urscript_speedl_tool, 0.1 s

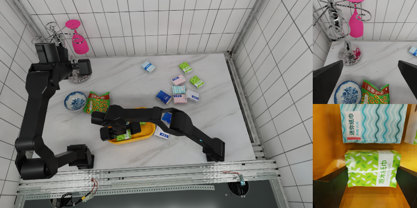R -165 867 281, -1 100 0, 97 1 24, 63. L -352 587 499, -6 62 79, 100 1 7, 86. Camera 893, 0 88 47, 100 0 0

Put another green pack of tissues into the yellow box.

speedl(in_tool([0.000, 0.000, 0.000, 0.00, 0.00, -0.02]), a=5) # right
rq_move(15) # right
speedl(in_tool([0.000, 0.000, 0.000, 0.00, 0.00, 0.00]), a=5) # left
rq_move(0) # left
